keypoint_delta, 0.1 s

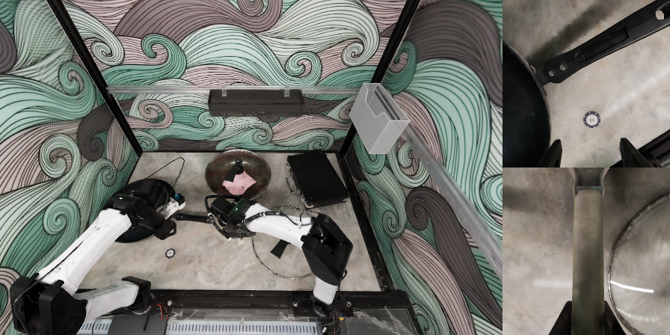R -43 773 355, -1 96 30, 100 -1 9, 26. L -306 732 346, 13 97 20, 79 2 -61, 52. Camera 880, -1 76 65, 100 1 0

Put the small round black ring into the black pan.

R500500500526500502474500498 L469538466496502470502505490
